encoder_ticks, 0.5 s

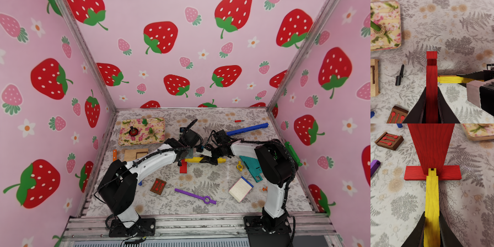R joints 27 113 62 -15 -38 -53, 322 -31 29, 2 70 -71, 100 -4 -1, 22. L joints -44 97 72 -41 -19 -37, 324 73 131, 52 -4 -86, -5 -100 2, 16. Camera -107 71 893, 63 -1 -78, -2 -100 0
2350,3337,2757,1880,1613,1448,22,1549,3147,2869,1586,1828,1628,16

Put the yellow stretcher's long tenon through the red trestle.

2377,3350,2774,1899,1627,1477,0,1549,3150,2860,1580,1832,1625,0
